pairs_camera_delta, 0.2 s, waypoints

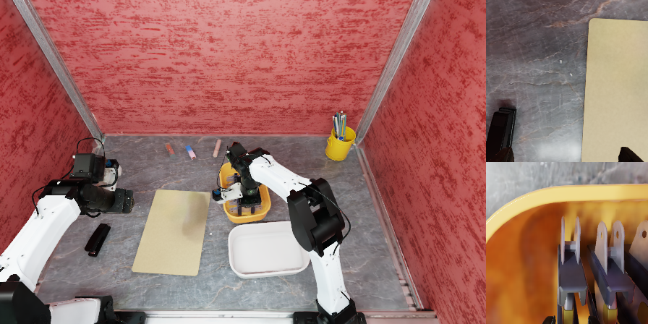R 14 138 939, -6 58 82, -16 -81 56, 18. L -371 124 824, 0 25 97, 100 1 0, 69. Camera 888, 0 -63 -77

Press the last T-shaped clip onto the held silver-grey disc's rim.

R: position x=+2 y=-36 z=-39 rotation rx=+5.5 ry=+1.6 rz=+10.0 grip=+4 | L: position x=+0 y=+0 z=+0 grip=+1
